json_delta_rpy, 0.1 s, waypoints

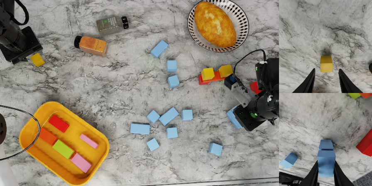R 246 -312 62, 3 0 -100, 51 -86 2, 29. L 480 322 52, 6 -1 -100, 47 -88 4, 49. Camera 152 -3 749, 25 -1 -97, -6 -100 0

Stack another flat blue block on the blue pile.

{"right": {"position": {"x": 0.8, "y": -0.9, "z": -2.5}, "rotation": {"roll": 0.1, "pitch": 0.5, "yaw": 0.2}, "grip": 0.00}, "left": {"position": {"x": 0.0, "y": -0.1, "z": 0.2}, "rotation": {"roll": -0.1, "pitch": 0.0, "yaw": 0.1}, "grip": 0.53}}
